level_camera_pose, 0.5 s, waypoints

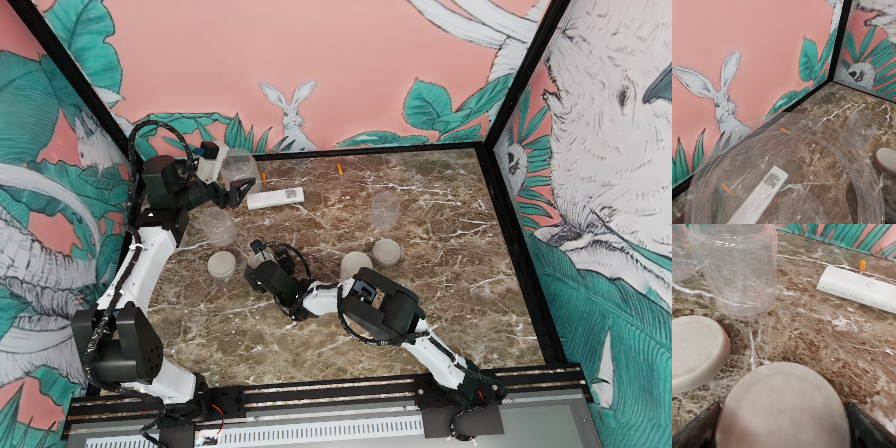R -223 950 429, -51 45 73, 81 -2 58, 82. L -239 698 540, 67 27 69, 72 -2 -69, 84. Camera 992, -2 87 49, 100 2 0
R444738357449545573581498558082 L440675385567527569572498431084

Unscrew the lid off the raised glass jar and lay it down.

R444740358449545573581498558065 L440675385567527569572497431065
